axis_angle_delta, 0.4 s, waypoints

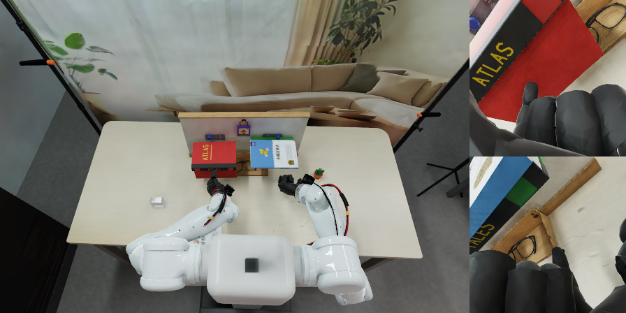R 467 -199 108, 77 -31 -56, -22 -95 23, 66, tips -28 -111 202, -24 -192 198, -20 -127 109, -5 -129 101, 11 -124 92. L 450 129 152, 99 8 15, 15 -1 -99, 62, tips -43 97 193, -39 169 192, -34 122 110, -15 126 104, -3 128 97. Camera -146 24 1277, 52 2 -85, 1 -100 -2

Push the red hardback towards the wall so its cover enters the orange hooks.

right position: 1.1 -13.1 -5.2; rotation: 0.63 0.07 -0.77 24.6; gripper: 7.0; thumb: 0.0 0.0 0.0; index: 0.0 0.0 0.0
left position: 0.0 -0.1 0.0; rotation: -0.95 -0.28 -0.16 0.1; gripper: 6.5; thumb: 0.0 0.0 0.0; index: 0.0 0.0 0.0; little: 0.0 0.0 0.0
